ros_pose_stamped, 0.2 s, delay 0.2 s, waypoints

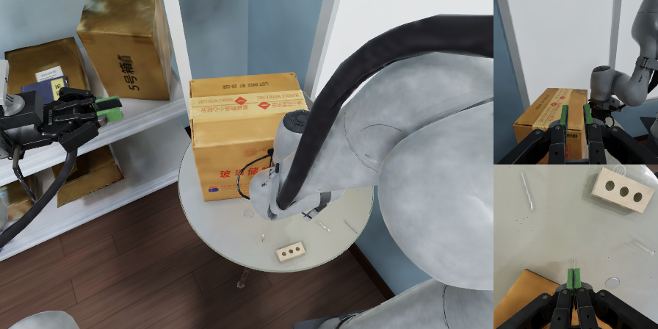R 366 -171 57, 0 -1 -100, -52 85 -1, 4. L 432 161 420, 13 -99 0, -99 -13 0, 25. Camera 8 2 838, 54 -11 -84, -18 -98 1
right_pose: {position: {x: 0.3663, y: -0.1709, z: 0.0572}, orientation: {x: 0.271, y: -0.963, z: 0.004, w: 0.000}}
right_gripper: {position: 0.0044}
left_pose: {position: {x: 0.4318, y: 0.1608, z: 0.4198}, orientation: {x: 0.531, y: -0.465, z: 0.533, w: 0.465}}
left_gripper: {position: 0.0250}

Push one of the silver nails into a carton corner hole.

right_pose: {position: {x: 0.3443, y: -0.1699, z: 0.1142}, orientation: {x: 0.277, y: -0.961, z: 0.001, w: 0.000}}
right_gripper: {position: 0.0004}
left_pose: {position: {x: 0.4318, y: 0.1608, z: 0.4198}, orientation: {x: 0.532, y: -0.465, z: 0.533, w: 0.465}}
left_gripper: {position: 0.0254}
